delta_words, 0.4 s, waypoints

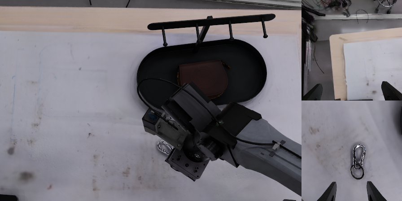R 113 815 133, -20 98 -4, 52 14 84, 49. L -338 541 303, 4 87 49, 100 -1 -7, 92. Camera 863, 6 95 30, 100 -6 0

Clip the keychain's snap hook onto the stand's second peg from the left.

R left 13 down 18 away 16 tipaway 1 cw 1 open 1
